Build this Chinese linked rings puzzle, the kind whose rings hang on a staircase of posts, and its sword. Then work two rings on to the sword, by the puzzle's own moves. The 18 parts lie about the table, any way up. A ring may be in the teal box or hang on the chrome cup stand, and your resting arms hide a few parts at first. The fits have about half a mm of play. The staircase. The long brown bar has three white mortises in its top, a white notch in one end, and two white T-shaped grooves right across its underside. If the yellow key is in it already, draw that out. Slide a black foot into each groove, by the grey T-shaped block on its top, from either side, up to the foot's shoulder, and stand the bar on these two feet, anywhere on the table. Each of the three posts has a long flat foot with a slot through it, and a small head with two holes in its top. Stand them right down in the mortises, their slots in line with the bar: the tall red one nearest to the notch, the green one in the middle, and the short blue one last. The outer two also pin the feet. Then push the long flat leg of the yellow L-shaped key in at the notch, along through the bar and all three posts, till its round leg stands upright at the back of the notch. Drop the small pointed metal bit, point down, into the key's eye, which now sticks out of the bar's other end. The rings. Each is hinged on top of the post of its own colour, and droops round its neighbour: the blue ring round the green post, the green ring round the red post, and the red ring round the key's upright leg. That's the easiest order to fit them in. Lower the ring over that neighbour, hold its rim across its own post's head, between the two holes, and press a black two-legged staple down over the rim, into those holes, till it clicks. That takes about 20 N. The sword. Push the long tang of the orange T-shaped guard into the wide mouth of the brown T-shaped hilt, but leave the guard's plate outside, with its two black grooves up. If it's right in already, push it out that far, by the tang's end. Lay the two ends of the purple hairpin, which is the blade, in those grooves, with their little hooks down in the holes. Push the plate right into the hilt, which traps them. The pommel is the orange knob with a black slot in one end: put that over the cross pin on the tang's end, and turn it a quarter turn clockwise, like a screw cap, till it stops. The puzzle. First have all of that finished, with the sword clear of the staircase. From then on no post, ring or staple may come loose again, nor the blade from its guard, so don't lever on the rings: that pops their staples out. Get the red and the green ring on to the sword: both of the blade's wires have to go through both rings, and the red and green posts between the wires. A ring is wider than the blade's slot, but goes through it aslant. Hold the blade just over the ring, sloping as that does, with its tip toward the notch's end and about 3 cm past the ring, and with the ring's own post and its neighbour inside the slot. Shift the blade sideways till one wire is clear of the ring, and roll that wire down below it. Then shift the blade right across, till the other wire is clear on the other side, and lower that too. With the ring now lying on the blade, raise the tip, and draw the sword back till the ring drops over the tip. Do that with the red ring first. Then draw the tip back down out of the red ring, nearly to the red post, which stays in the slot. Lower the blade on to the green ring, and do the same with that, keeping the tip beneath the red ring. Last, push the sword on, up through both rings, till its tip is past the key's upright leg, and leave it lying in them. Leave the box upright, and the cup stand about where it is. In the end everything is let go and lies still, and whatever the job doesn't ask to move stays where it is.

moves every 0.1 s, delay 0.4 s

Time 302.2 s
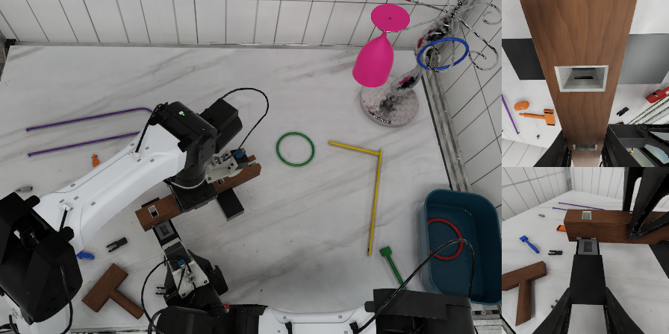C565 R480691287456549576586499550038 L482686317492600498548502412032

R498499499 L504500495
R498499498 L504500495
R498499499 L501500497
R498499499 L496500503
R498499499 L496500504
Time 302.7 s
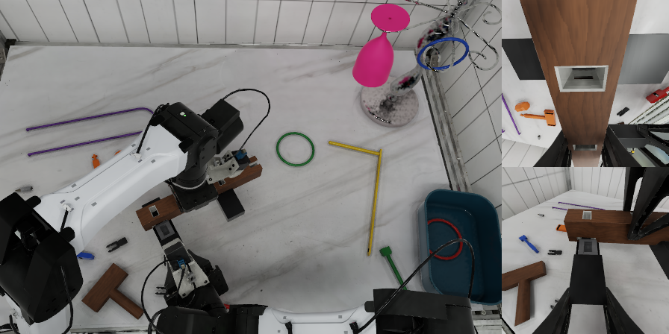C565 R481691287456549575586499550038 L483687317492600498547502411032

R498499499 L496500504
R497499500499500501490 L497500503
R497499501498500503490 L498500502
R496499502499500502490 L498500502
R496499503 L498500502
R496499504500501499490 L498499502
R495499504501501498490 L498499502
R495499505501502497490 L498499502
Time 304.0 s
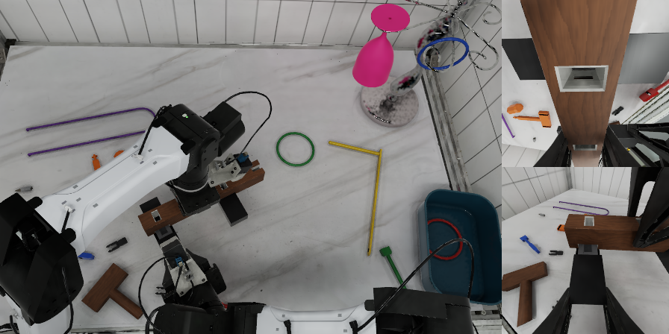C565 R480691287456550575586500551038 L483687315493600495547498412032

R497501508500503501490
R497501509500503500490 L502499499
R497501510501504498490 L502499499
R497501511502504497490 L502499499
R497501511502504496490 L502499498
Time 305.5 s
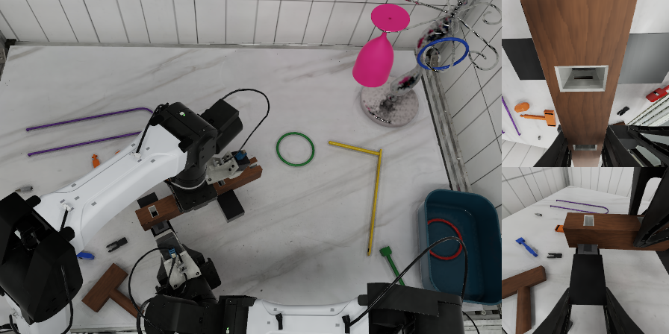C565 R478691290459552574587500549038 L482687317492600498546502411032

R498500509 L505499495
R500500506501502500490 L505499495
R501499503501501499490 L505499495
R502499501500500499490 L505499495
R504499499 L505499495
R505499497499499499490 L505499495
R507499494 L505499495
R507499495 L505499495
R506499497 L504499496
R505499499 L502499497
R504499499 L502499498
R504499500 L501500498
R502500500 L500499499
hold
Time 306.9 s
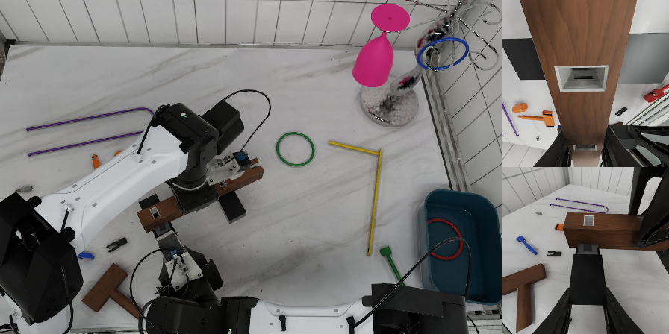C565 R479691289459553574587499549038 L483687316493600497546501411032

hold
hold
R500500500500500500516
R500500500500500500516
R501500500500500499512
R504506500500500496500 L495500504502502502490
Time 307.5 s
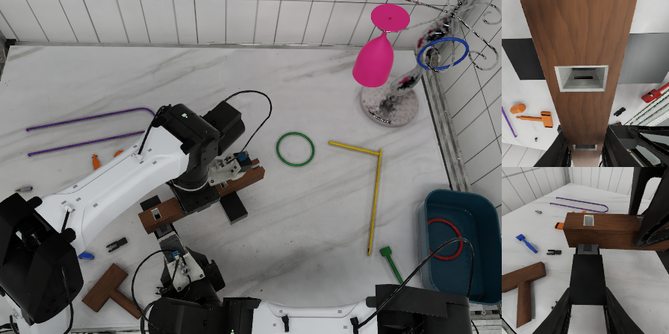C565 R479691288459554573587499550038 L484687316493600496547500411032

R505510500500500495500 L492500506503501503490
R505510500500500495500 L492499506503502503490
R505509500500500495500 L493500505503502503490
R505509500500500495500 L494499504502502502490
R507509494500500495500 L496499502
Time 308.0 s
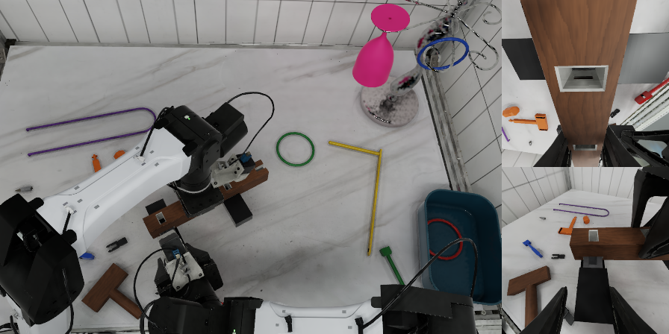C565 R478688288456552574587503550052 L486687314496600494548497412032

R508507489500500496500 L497499502
R509506487 L498499501
R508505486
R509502489501501499500
R509499491503501498500 L500498500
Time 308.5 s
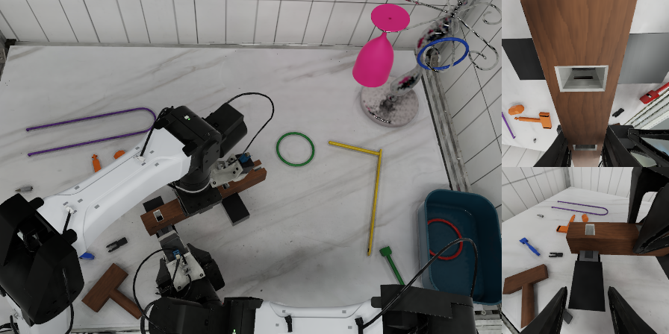C565 R479689288458553574587500549052 L484687315494600496546500411032

R508496492505501498500 L501498500
R508494492506501498500 L501498500
R509493492507501497500 L500498500
R508495495505501498460 L500498500
R507496497503501499460
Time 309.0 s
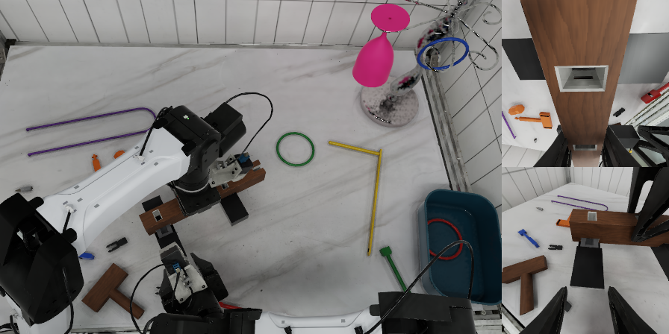C565 R481691284460553575586495550052 L484687315493600496546500411032

R506497499502501500465
R505497499501500500486
R504498499
R504497498
R502497498
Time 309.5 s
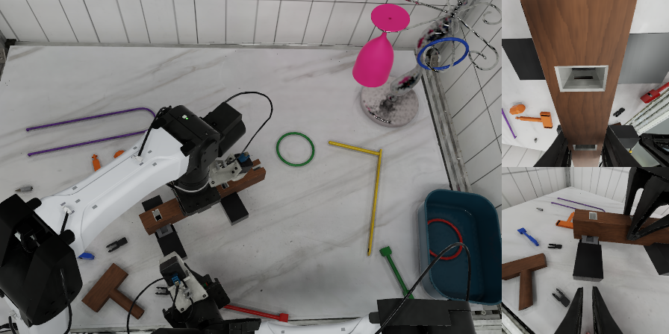C565 R482690282461550578586490549008 L484687315494600497546500411032

R501497499
hold
hold
hold
hold
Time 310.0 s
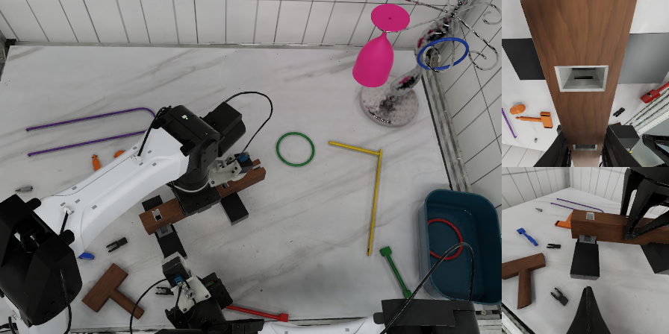C565 R483689282461549578586490549000 L484687315494600497546500411032

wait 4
R496501504501503501500
R491503508503506501500
R490503510503506501500
R489504511502505501500
R492504510501503501500
R491502511
R490502512
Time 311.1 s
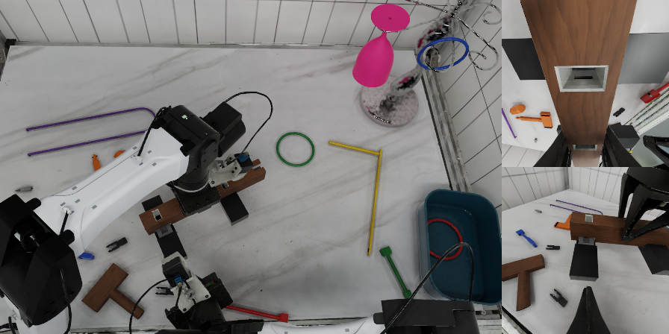C565 R483689282462548580587489548000 L484687315494600497546500411032

R489503512
R489503512
R488503512
R487504512
R487505511
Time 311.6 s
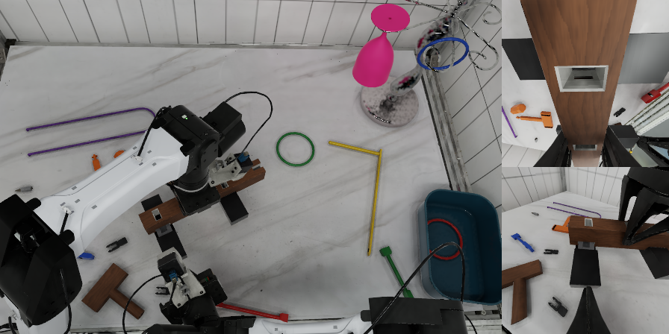C565 R481689285464546581588489545000 L484687315494600497546500411032

R488506508
R490506504
R490507502
R490507502
R491507502
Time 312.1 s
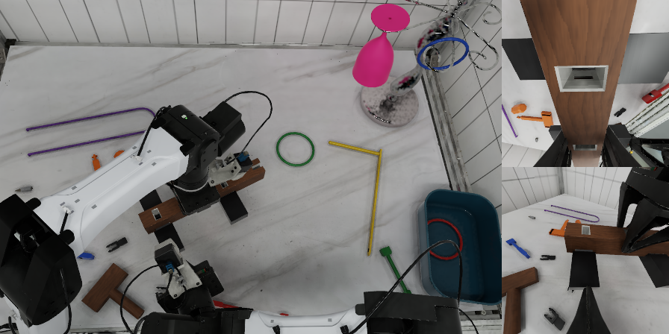C565 R480688289465545582589488544000 L484687316493600497546501411032

R491507502
R492506502
R495505501 L501500498
R497504501 L502500497
R499504500 L503500496
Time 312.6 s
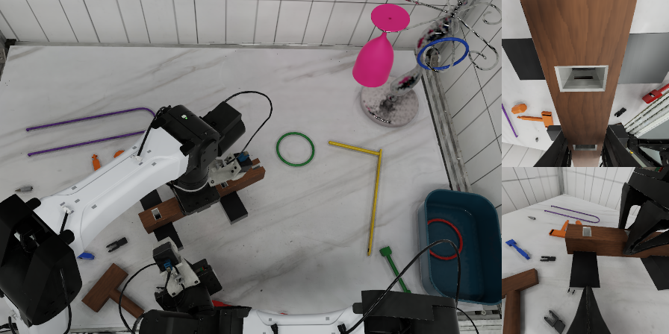C565 R479688289465545582589488544000 L484687316493600498546501411032

R499503500 L503500496
R500503500 L503500496
R500503500 L503500496
R500502500 L503500495
R502501496 L503500496
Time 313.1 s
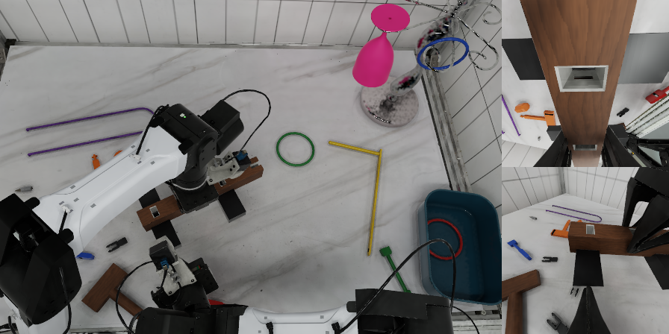C565 R477689289464545582589490545000 L483687317492600499546502411032

R504501492 L502500496
R506500489 L502500496
R506500490 L502500496
R508499490 L502500496
R509498490 L501500498
R510496490
R511494490 L499500503
R512493493 L498500504
R512492496502503500500 L497500505502501502490
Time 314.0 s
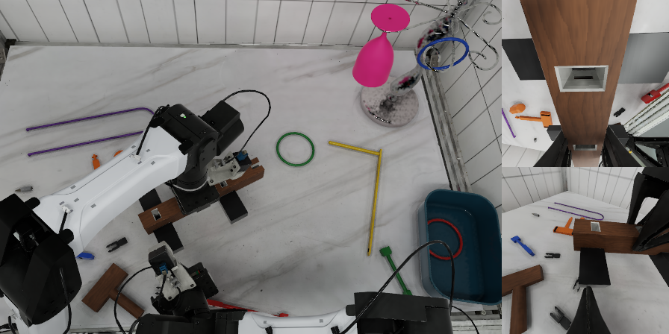C565 R477690287463547580588489546000 L484687315494600496547499412032

R511491497502503500500 L496500506503501502490
R510490497502502501500 L496500506503501502490
R509489497502502501500 L496500507503501502490
R508489497503502501500 L497500507503501502490
R508489498503502501500 L497500507503501502490
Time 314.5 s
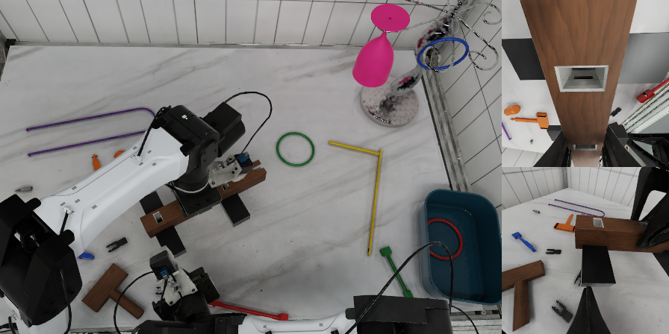C565 R478691285464548580588489546000 L485687314495600494548497412032

R507492499502502501500 L498500507503501502490
R505496501 L499500506
R503499501 L500500504
L500501503
L500501502
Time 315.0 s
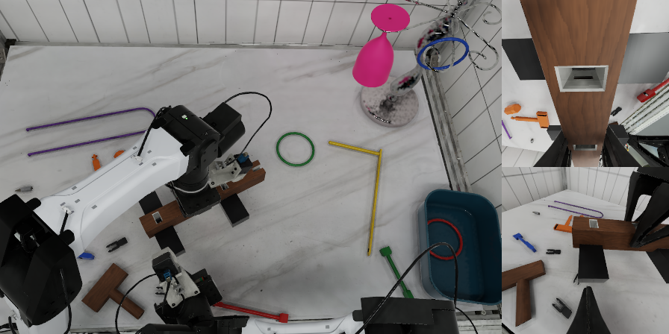C565 R480689284464547580588490545000 L484687314494600495548498412032

L501502501
L501502501
L500505504497503498490
L499508508494505497490
L498513514492509496490
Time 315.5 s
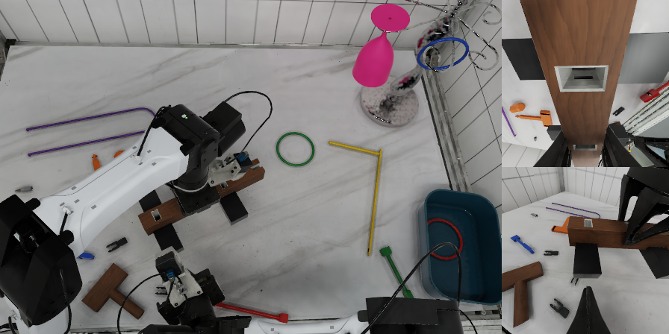C565 R481688285465547581589489544000 L484686315493600496547500412032

L496516518491512496490
L494521523492517497490
L493525525494522497490
L495519517495519498490
L496519517500519498490
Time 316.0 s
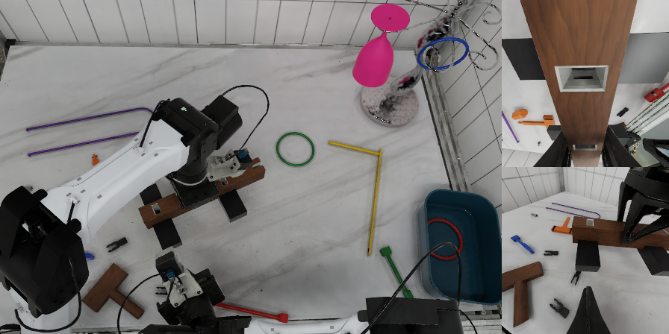C565 R481688285465547581589489544000 L483689319495600493542496409032

L497516518504519499490
L497513517505516499490
L496518513504511500490
L494523506502507501490
L494525501501504501490
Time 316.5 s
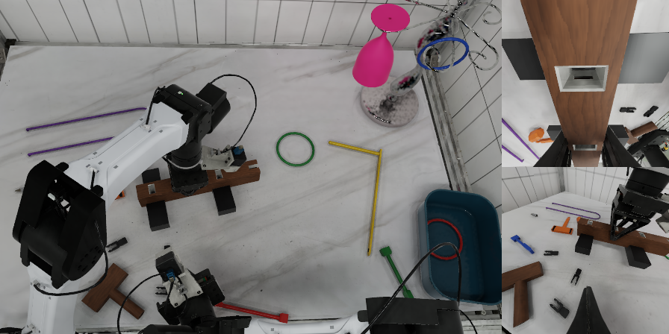C565 R481688285465547581589489544000 L480697329494599491522492403032

L495523499500503501490
L496519500
L498515501
L497515500
L496516498
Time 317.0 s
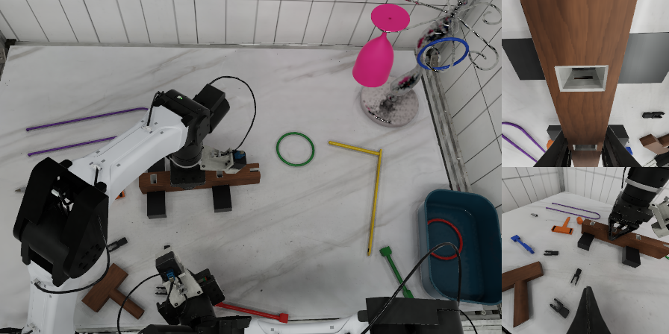C565 R481688285465547581589489544000 L480702333493600498510499400032

L495518496
L495516495
L495512496
L496509496
L496507496
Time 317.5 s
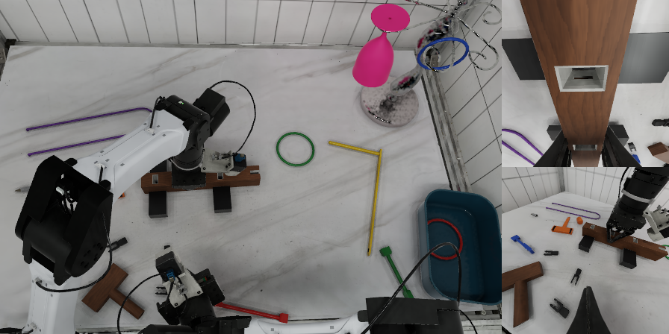C565 R481688285465547581589489544000 L481706335494600500508501400032

L496507496
L496507496
L496507496
L496507496
L496507495
L497506496
L497506496
L497505496
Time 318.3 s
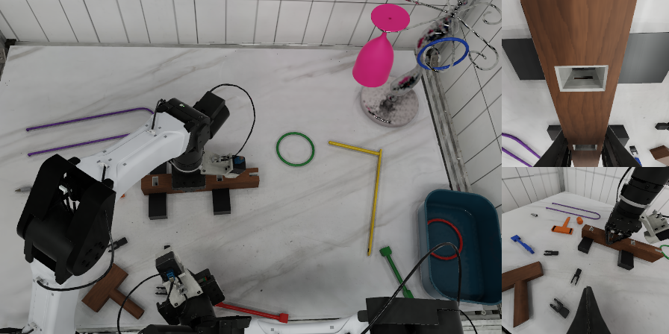C565 R481688285465547581589489544000 L480708335493600500508500400032

L497505496
L497505496498500501518
L497505496498500501518
L497505496498500501513
L501502498
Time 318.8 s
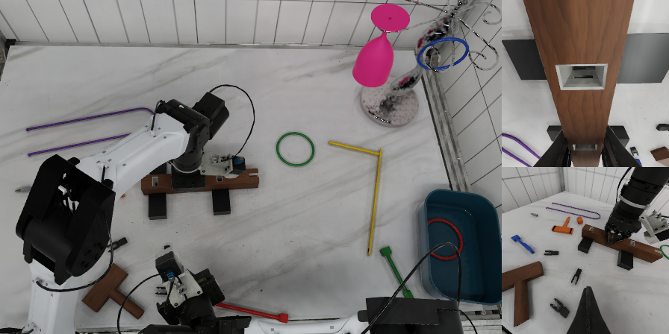C565 R481688284465547581589490544000 L480708335494600500508501400032

L502501498
L502501498
L502501498
L502501499
L501492499
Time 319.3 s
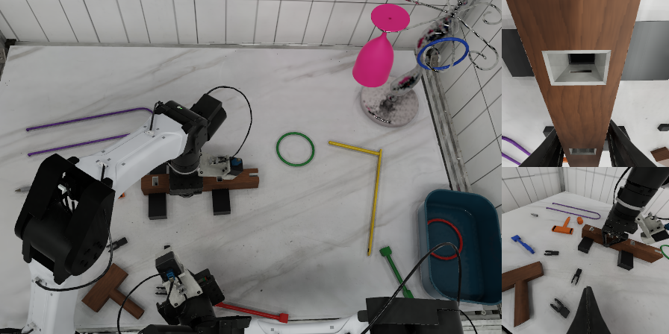C565 R481688284465547581589490544000 L479709334493600499509500400048

L501483499
L501474500
L502467501
L499461498500497500500
L495456495499494500500
L487461490498486500500
L482467487498479499500
L476474485498474499500
L473481486498471500500
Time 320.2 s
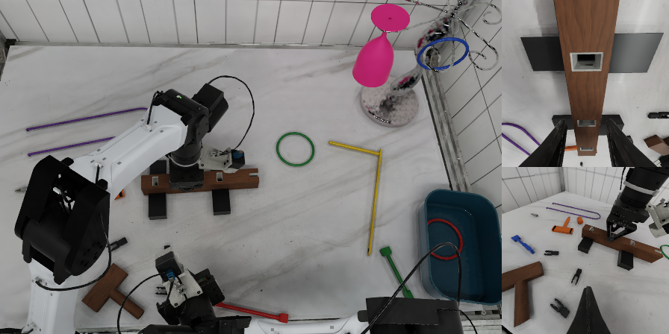C565 R481688284465547581589490544000 L479702335493600498509499400048

L473487485497470500500
L476490485497469500500
L477490485498469500500
L477489486498469500500
L477489487499469500500
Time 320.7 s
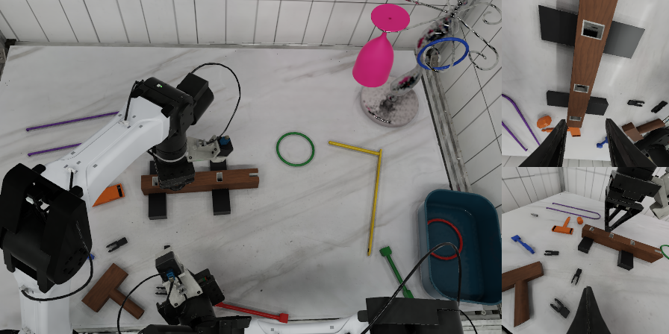C565 R481688284465547581589490544000 L473693331494600494532496405048

L477490488499469500500
L477491487499469500500
L478492488499469500500
L478493488499469500495
L478493489499469500495
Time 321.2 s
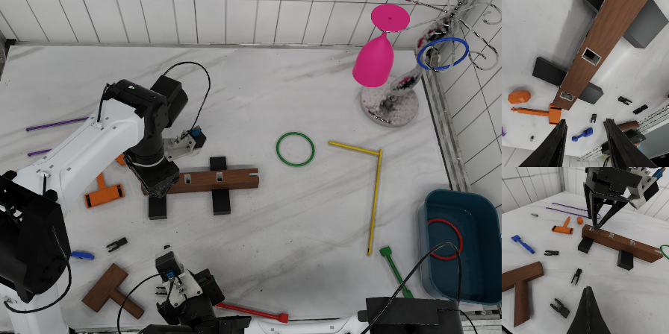C565 R481688284465547581589490544000 L463693325496599488563493423048

L478494489499469500500
L478494490500469500500
L479495490500470500500
L479495491500470500500
L479495492500470500500
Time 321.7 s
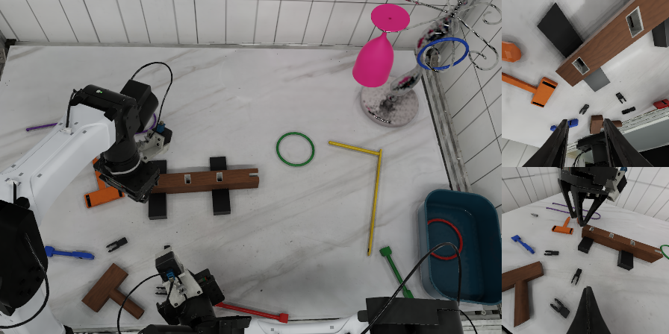C565 R481688284465547581589490544000 L454692319500599483586491450044

L479496492500470500500
L479497491500470500495
L479497491500470500495
L479497491500470501500
L479498491500470501500
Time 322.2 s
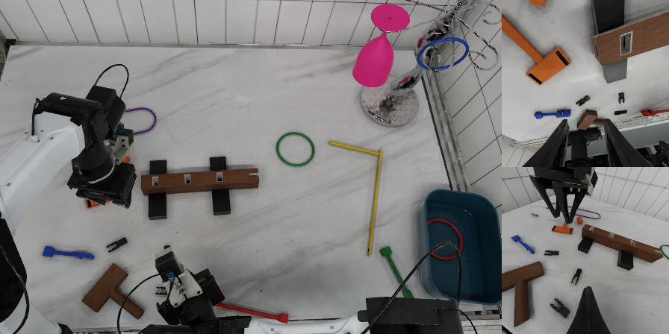C565 R481688284465547581589490544000 L445692314507598481598490484044

L479499491499470501500
L479499491499470501500
L478499491499470501500
L478500491499471501500
L478500491499471501495
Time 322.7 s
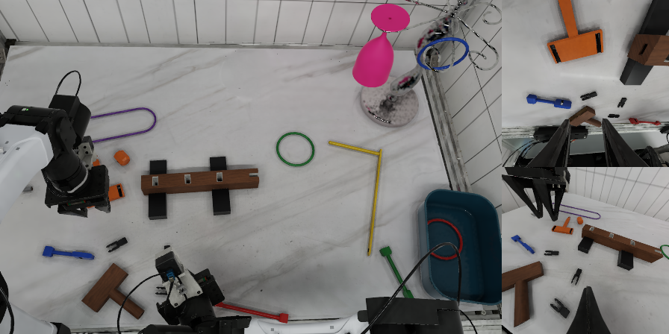C565 R481688284465547581589490544000 L436693309513597482598491520040

L479501491499471502495
L479501490499471502500
L478501490499471502500
L478501491498470501500
L478502491498471501500
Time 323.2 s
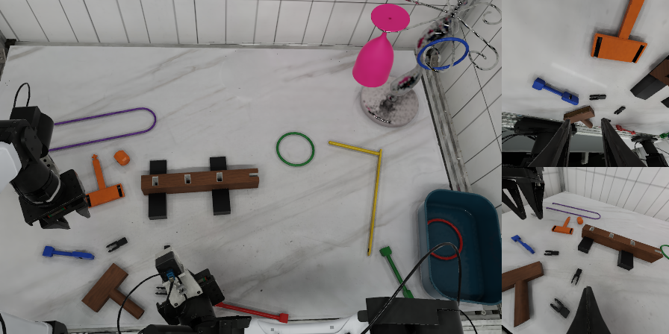C565 R481688284465547581589490544000 L428694304519597484584492554036

L478504490498471501500
L478504490498471502500
L479504491498472502500
L482504493499476502500
L485504493499479502500
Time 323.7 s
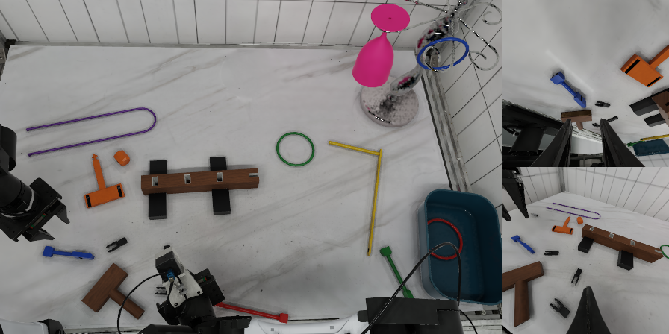C565 R481688284465547581589490544000 L420695299524596488560495580035

L488504494499483502500
L489503496499486502500
L490503496499487502500
L491503496499488502500
L492504495499488501500
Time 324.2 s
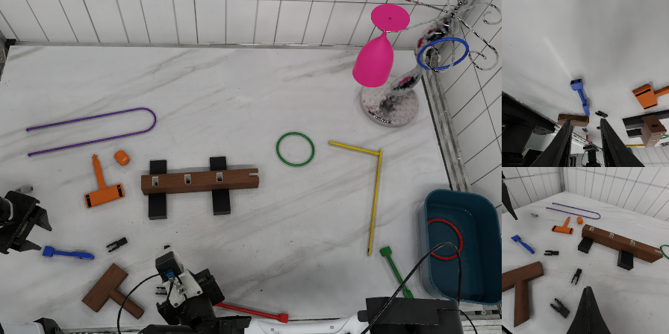C565 R481688284465547581589490544000 L413698295527596493533498594035

L492503495499489501500
L494502496500492502500
L496500498500495502500
L498499498500496502500
L498498499500497502500
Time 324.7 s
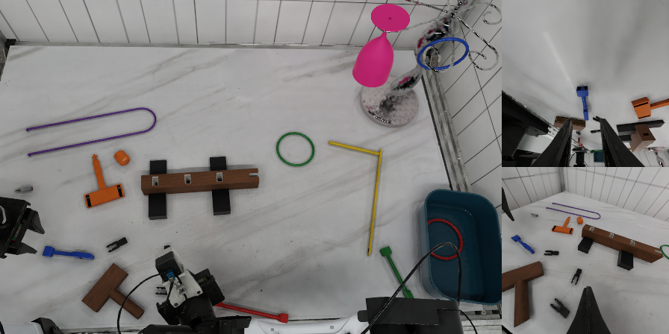C565 R481688284465547581589490544000 L410700294527596496520499598035

L498498498500497502500
L498498498
L498498498
L498499498
L499500498
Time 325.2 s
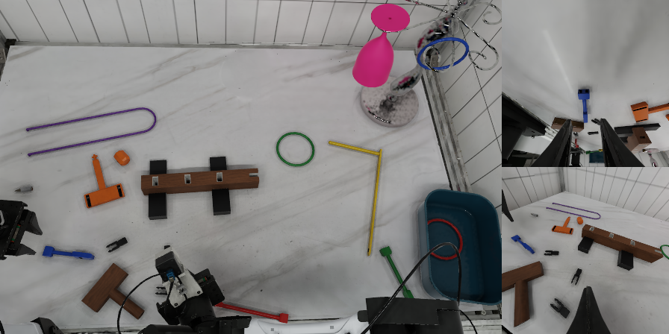C565 R481688284465547581589490544000 L409700294527596497516499599035

L499500498
hold
hold
hold
hold
